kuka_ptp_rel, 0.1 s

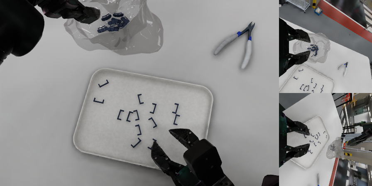R joints -23 -49 74 -121 -48 14 -35, 362 1 65, 68 51 -53, 60 -80 0, 37. L joints -59 33 -53 -84 -3 52 -53, 641 160 171, 42 -31 -85, -87 -39 -29, 36. Camera 152 -6 852, 37 8 -92, 3 -100 -7

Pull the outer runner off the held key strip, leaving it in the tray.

R: PTP_REL {A1 0.57, A2 -2.13, A3 -0.62, A4 -1.50, A5 -0.98, A6 -0.98, A7 -0.51}
L: PTP_REL {A1 1.61, A2 1.55, A3 1.53, A4 -3.25, A5 0.91, A6 1.43, A7 0.68}
L: GRIP(36.7)
